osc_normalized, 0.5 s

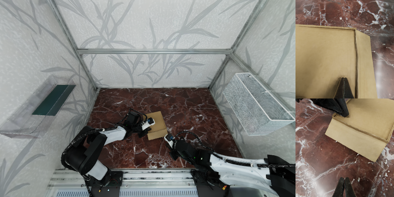R 170 -71 58, 53 52 -67, 71 -71 0, 0. L 280 45 59, 24 -74 -63, -95 -30 -1, 0. Camera -49 60 798, 64 0 -77, -1 -100 0

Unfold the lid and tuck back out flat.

[-0.054, 0.120, -0.084, 0.032, -0.072, -0.363, 1.00, 0.000, 0.000, 0.000, 0.001, -0.001, -0.002, 1.00]
